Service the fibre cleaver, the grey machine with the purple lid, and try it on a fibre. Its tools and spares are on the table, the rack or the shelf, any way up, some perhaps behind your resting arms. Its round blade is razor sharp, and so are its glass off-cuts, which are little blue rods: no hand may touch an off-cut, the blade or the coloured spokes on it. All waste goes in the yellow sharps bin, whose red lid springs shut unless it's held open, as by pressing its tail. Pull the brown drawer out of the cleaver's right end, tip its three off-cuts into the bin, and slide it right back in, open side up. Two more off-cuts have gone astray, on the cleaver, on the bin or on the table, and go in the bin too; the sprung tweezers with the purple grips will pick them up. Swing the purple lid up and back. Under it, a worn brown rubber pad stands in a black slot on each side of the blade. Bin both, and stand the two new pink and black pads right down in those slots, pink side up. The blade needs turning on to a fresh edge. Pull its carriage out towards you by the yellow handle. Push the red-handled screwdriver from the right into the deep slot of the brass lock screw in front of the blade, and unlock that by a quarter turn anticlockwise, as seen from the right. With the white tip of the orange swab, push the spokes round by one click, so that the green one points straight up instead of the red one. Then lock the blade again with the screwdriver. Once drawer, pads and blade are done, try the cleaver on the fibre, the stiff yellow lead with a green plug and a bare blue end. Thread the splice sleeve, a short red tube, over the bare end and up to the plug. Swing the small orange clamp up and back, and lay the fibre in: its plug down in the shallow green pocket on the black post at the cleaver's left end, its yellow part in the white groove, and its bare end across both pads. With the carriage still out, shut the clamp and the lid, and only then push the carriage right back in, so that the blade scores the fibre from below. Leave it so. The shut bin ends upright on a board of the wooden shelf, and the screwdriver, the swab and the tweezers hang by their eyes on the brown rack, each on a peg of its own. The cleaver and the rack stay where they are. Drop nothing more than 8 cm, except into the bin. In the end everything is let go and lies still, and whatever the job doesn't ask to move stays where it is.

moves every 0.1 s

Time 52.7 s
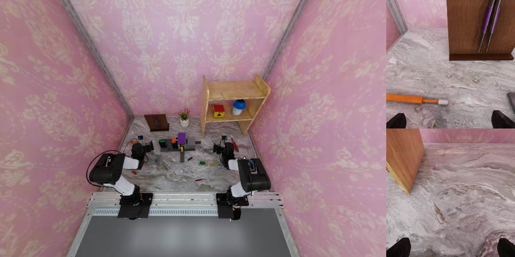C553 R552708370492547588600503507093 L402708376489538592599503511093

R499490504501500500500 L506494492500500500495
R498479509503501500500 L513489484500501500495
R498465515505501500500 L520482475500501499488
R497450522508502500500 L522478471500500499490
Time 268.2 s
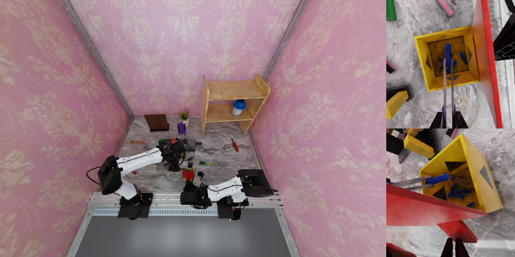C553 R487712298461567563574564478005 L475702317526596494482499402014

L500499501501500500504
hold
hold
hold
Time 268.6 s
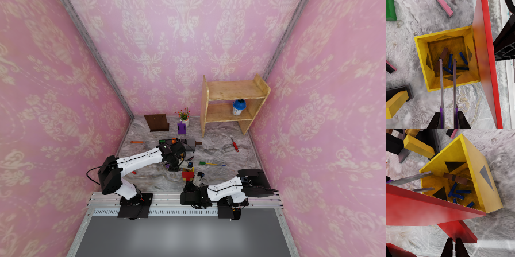C553 R487712298461567563574564478005 L475702317526596494482499402018

hold
hold
hold
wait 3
L498485499500502500500
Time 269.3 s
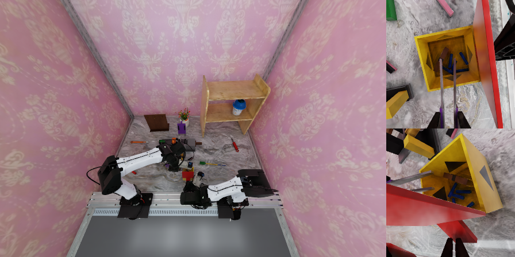C553 R487712298461567563574564478005 L475702317526596494482499402018

L496470497500503499500
L496460496500504498500
L488465504498511496500
L479477510494517495500
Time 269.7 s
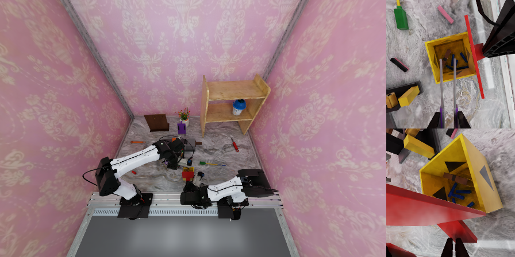C553 R487712298461567563574564478005 L474692319529596495476502403018

L470501512492519495500
L470518508491521493500
L478524500492519492500
R500492500 L481533495492517492500
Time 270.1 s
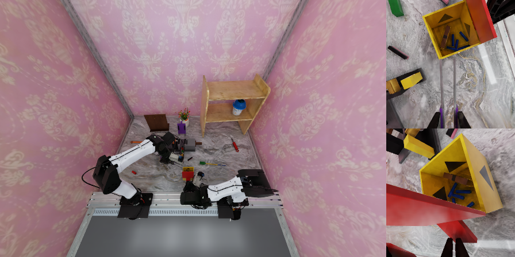C553 R487712298461567563574564478005 L464696325532594486464498407018

R499484500500500501500 L486536495493515490500
R498476500 L486539497494514489500
R498478500500500502500 L491531497496511490500
R500481500 L495531498497510490500
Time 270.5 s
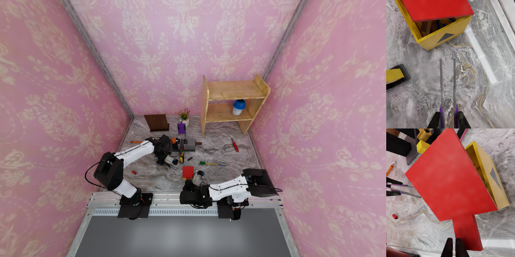C553 R486706299460566563572565478005 L457707324536591478454497411018

R503485500 L498533498499509489500
R503485500500499498500 L497536497498508489500
R501474501501496497500 L499535497497506492500
R500463502502492497500 L504529499498504493500
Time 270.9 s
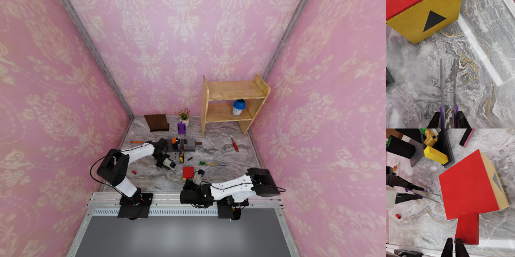C553 R487701299460566564573565479005 L455718324539589475448499414018

R501468503506485496508 L507522499499502494500
R503478504510480496508 L505519497498501495500
R507492504512476493512 L504511496497500496500
R508500503514474492508 L504507496496500497500
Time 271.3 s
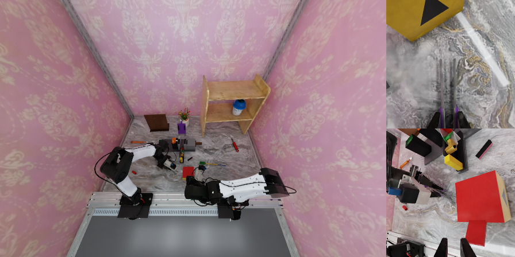C553 R490695301452562563578563497017 L456723325541588477447503415018

R505498503514474493512 L503503495496500497500
R501496502513474495508 L502503493495500498500
R500495503513474496512 L501503492494500498500
R500496503513474496508 L501503491494500498500
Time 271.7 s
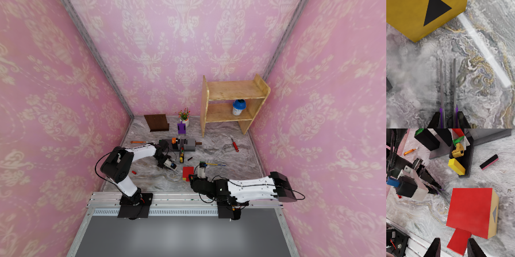C553 R494695304445559559581556520031 L456724326542588477447503415018

R499495501513472497511 L501502492495500499500
R497494500513470497507 L500501494496500500500
R495493498514468497512 L499500495
R495493497514467497508 L499500496
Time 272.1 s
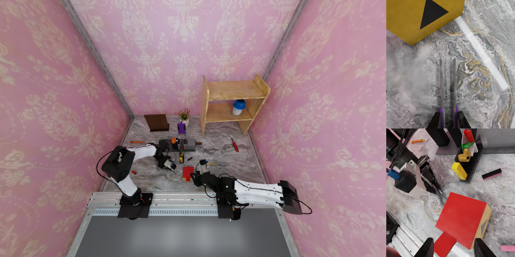C553 R498696308437556553577547542045 L457724324543586474447501415018

R494494495515466497512 L499500498
R494495494515465498508
R494496493515464498511
R494495492515464499507
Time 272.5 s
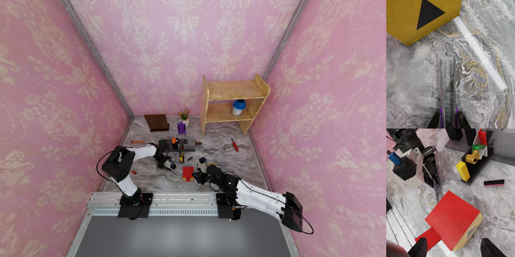C553 R501697311430556543568536564059 L456724324543586473447500415018

R494494492516463499512
R494495491516463500508
R495497491516463499511
R495498491516463500508
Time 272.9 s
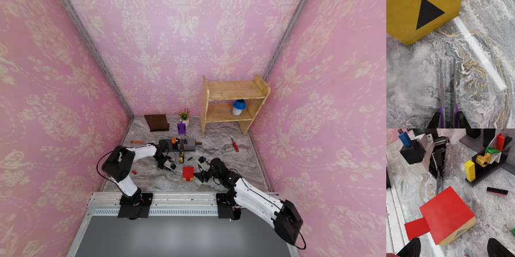C553 R503699313424557531551524582073 L456724324543586473447499415018

R496496492517462500512
R496492494517463502508
R495490495518463503511
R495491495518463503508
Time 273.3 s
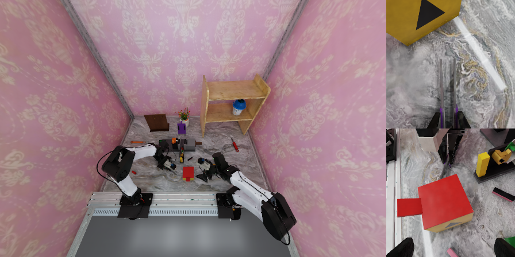C553 R506703314422560515528513595088 L456724324543586473447499415018

R494491493514471504505
R491493492510478506500
R489494491507485507500
R489496493504489507500
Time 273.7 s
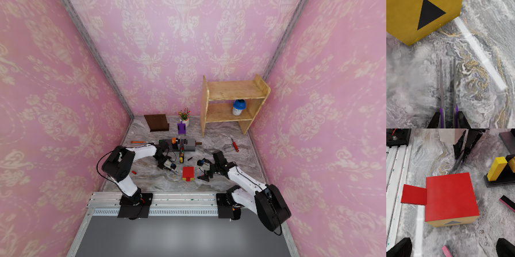C553 R506705313421561506511504599090 L456724324543586473447500415018

R488497495504491507500
R488498495503492507500
R489500494502492506500
R489500493501492506500
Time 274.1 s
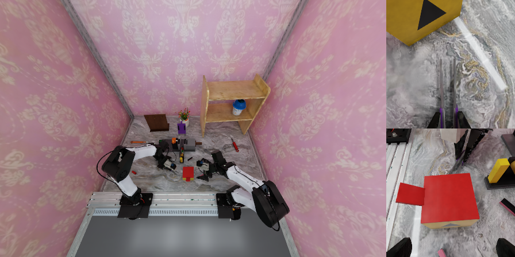C553 R504707314420560506508502600090 L456724324543586473447500415018

R490497494501493506500
R491495493501494506500
R492494492500494506500
R493494492500494506500
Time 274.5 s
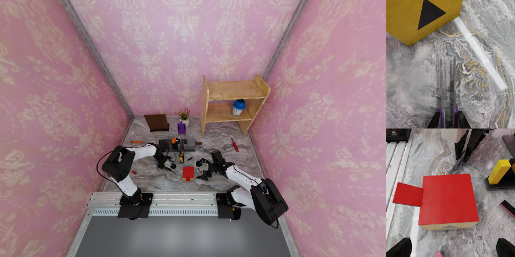C553 R504707315420560506507500600090 L456724324543586473447500415018

R493494492499495506500
R493494492499495506500
R494495492499495505500
R496496494499497503500
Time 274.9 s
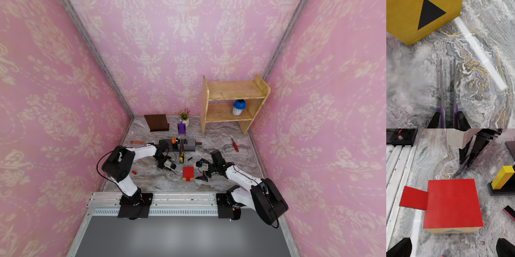C553 R502706313418557503504501600090 L456724324543586473447500415018

R498498496
R499499498
hold
hold
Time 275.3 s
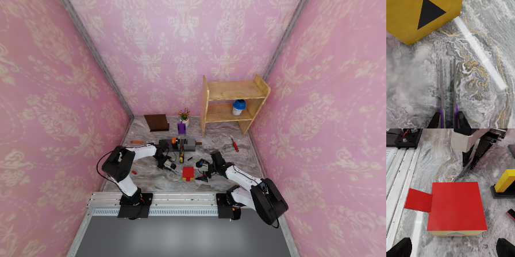C553 R502706312417556501502501600090 L456724324542586473447500415018

hold
L500500500500499499530
L500500500500500499530
L500500500500500500516
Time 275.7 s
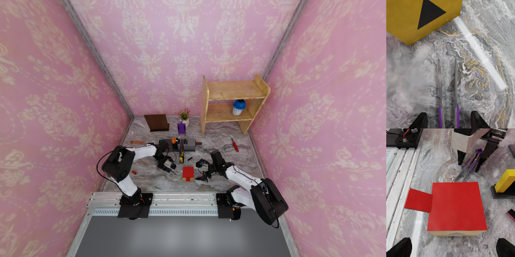C553 R502706312417556501502501600090 L456724324542586473447500415047

hold
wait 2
R495505505501500501500 L499485500
R490510509503500502500 L498470500
R487513510503499502500 L498462500
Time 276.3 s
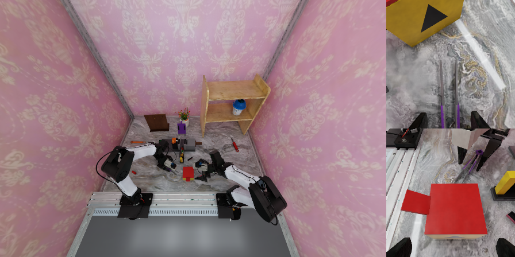C553 R500707313417555501501501600090 L457720325543586473447500415048

R486517509503500502500 L491457503502494501500
R484519510504501502500 L483460503502488504500
R484523509504502501500 L477476499501481506500
R483524509504502501500 L476491496501477506500
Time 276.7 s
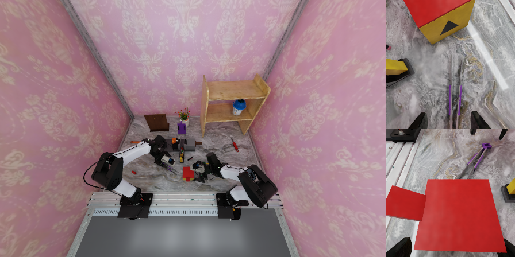C553 R496715312417556498499502600090 L453709327545588482456504410048

R485524508503502501500 L477502491499475506500
R487526505501502500500 L477507490499474505500
R492517505 L480504496500473504500
R495507506503502501500 L481501499501473503500
